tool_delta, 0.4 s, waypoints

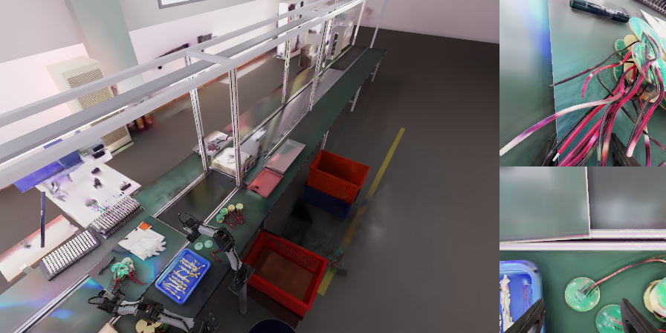R -424 1602 951, -34 91 22, 55 1 84, 72. L -893 1692 584, -46 55 70, 61 -38 70, 49. Camera 1705, 0 68 74, 100 0 0

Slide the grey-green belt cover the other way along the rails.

R500500500500500500501 L533487535503509502499
